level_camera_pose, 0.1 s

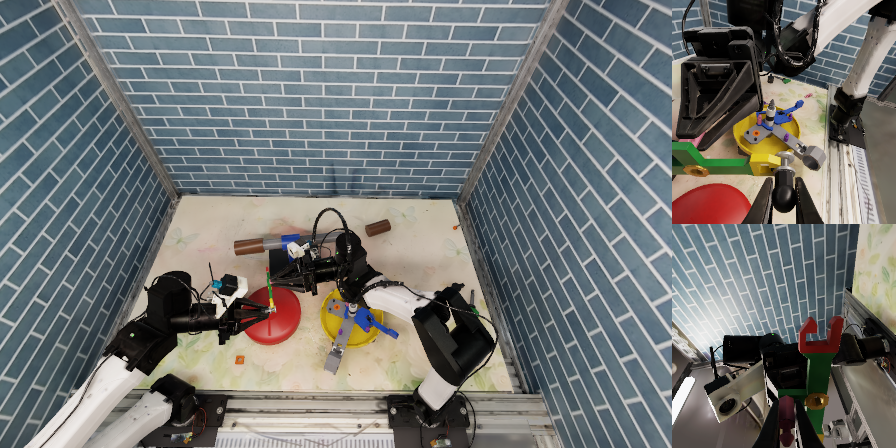R -128 638 339, -97 0 -25, 5 98 -19, 10. L -153 645 264, 94 29 20, 26 -19 -95, 15. Camera 899, 1 78 63, 100 -2 0
R468659335403500475505598481010 L462661316594529520526481405015

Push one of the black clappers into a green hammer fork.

R468659335403500475505598481000 L461662317594529520526481405000
